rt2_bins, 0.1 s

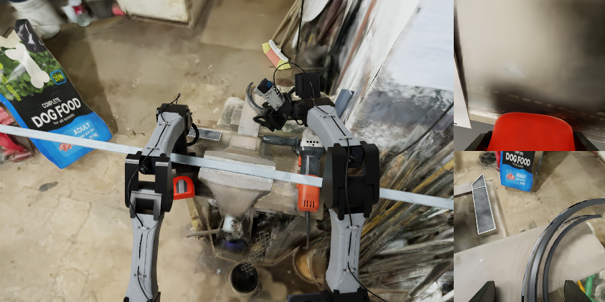R 564 -114 111, 46 64 -62, 82 -58 0, 61. L 386 152 13, -41 3 -91, 7 -100 -6, 71. Camera -24 28 906, 50 -2 -87, -7 -100 -1

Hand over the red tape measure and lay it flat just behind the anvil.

0 128 128 128 128 128 128 85 128 128 128 128 128 128 79
